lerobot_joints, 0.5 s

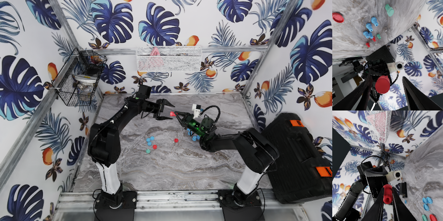R joints 32 101 41 68 -19 79, 375 -9 230, 63 77 11, 25 -6 -97, 16. L joints -20 109 91 -35 57 -98, 385 20 233, 4 -90 -44, 83 -21 51, 66. Camera -130 45 881, 63 0 -77, -1 -100 -2
{"right_j1.pos": 31.9, "right_j2.pos": 101.3, "right_j3.pos": 40.5, "right_j4.pos": 68.0, "right_j5.pos": -19.2, "right_j6.pos": 78.7, "right_grip.pos": 18, "left_j1.pos": -19.6, "left_j2.pos": 108.7, "left_j3.pos": 91.3, "left_j4.pos": -35.0, "left_j5.pos": 57.5, "left_j6.pos": -97.6, "left_grip.pos": 72}

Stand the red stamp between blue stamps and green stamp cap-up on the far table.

{"right_j1.pos": 31.8, "right_j2.pos": 100.7, "right_j3.pos": 40.5, "right_j4.pos": 68.0, "right_j5.pos": -19.5, "right_j6.pos": 78.4, "right_grip.pos": 10, "left_j1.pos": -19.6, "left_j2.pos": 108.7, "left_j3.pos": 90.9, "left_j4.pos": -35.0, "left_j5.pos": 57.5, "left_j6.pos": -97.7, "left_grip.pos": 69}
